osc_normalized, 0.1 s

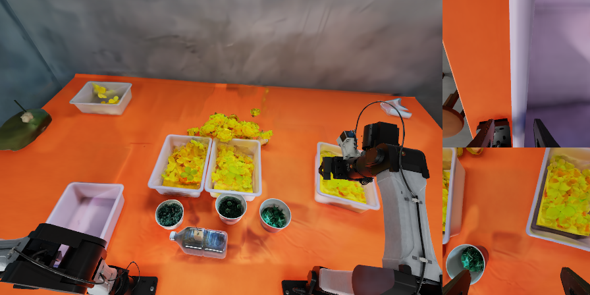R 297 -365 299, 49 0 -87, -3 -100 -1, 92. L 38 511 98, 14 -7 -99, 99 -2 14, 41. Camera -88 15 834, 66 -1 -75, 2 -100 3

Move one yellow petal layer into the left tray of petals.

[0.015, -0.027, -0.036, 0.001, 0.005, -0.031, -1.00, 0.040, -0.016, 0.077, 0.004, 0.001, -0.002, 0.09]
